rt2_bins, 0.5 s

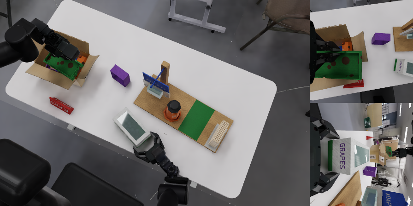R 381 -137 13, 31 91 -28, 95 -32 1, 92. L 515 294 195, 11 -11 -99, -99 8 -12, 6. Camera 188 -314 1340, 27 15 -95, 49 -87 0

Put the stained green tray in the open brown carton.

0 128 128 128 128 128 128 35 140 167 129 124 126 160 255
